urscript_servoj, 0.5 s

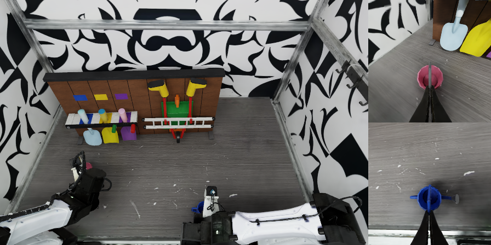R joints 87 64 32 -52 35 88, 107 -147 74, 57 5 -82, -3 -100 -8, 5. L joints -28 64 10 8 -46 -36, 261 308 64, 75 43 -50, 49 -87 -1, 4. Camera -127 -58 870, 63 -2 -78, 0 -100 2
servoj([1.5111, 1.1099, 0.5540, -0.9128, 0.6167, 1.5312]) # right
rq_move(243) # right
servoj([-0.4837, 1.1107, 0.1832, 0.1447, -0.8116, -0.6350]) # left
rq_move(243) # left

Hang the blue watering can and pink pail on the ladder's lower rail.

servoj([1.2871, 1.0215, 0.7266, -1.0658, 0.5537, 1.2881]) # right
rq_move(255) # right
servoj([-0.5731, 1.0106, 0.3995, -0.1778, -0.8214, -0.6478]) # left
rq_move(255) # left
